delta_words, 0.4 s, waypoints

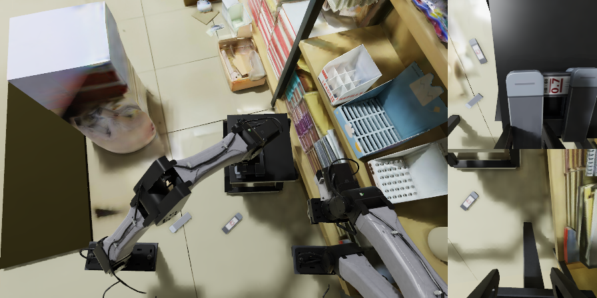R 295 768 60, 0 100 -1, 100 0 5, 56. L 62 805 246, -1 99 13, 100 1 3, 31. Camera 1158, 0 94 33, 100 0 0

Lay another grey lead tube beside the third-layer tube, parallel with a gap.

R open 1 L right 2 down 21 near 3 cw 1 close 31
